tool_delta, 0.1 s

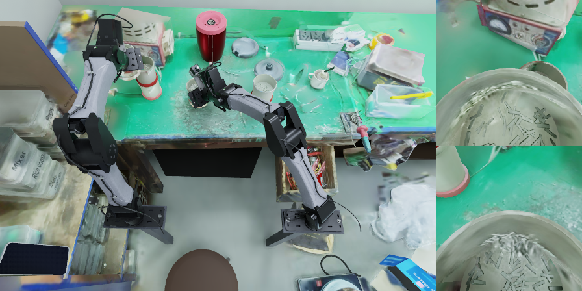R -73 810 665, -47 66 59, 79 0 62, 83. L -321 639 655, -18 73 66, 97 2 24, 85. Camera 892, 1 89 46, 100 -1 0

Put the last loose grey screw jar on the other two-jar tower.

R540519461495510503498 L510509505493502506497
